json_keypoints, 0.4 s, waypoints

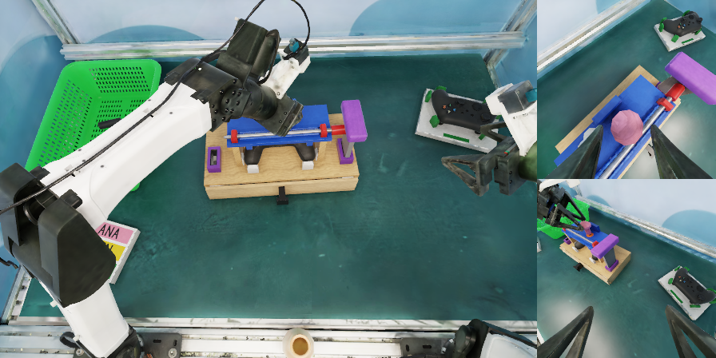R 306 -292 241, 64 51 -58, 62 -79 0, 91. L 422 5 200, 48 -43 -77, -67 -74 -1, 59. Camera 2 6 708, 47 5 -88, 2 -100 -5
{"right": {"points": [229.5, -353.1, 310.6, 272.2, -249.0, 241.4, 340.7, -335.9, 241.5]}, "left": {"points": [364.2, 56.3, 292.3, 395.4, -24.1, 200.0, 448.4, 34.8, 200.6]}}

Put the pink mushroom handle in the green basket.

{"right": {"points": [229.5, -353.7, 309.2, 271.7, -248.9, 240.7, 340.7, -335.4, 240.2]}, "left": {"points": [366.7, 53.8, 287.5, 399.1, -25.8, 194.9, 451.0, 33.7, 195.6]}}
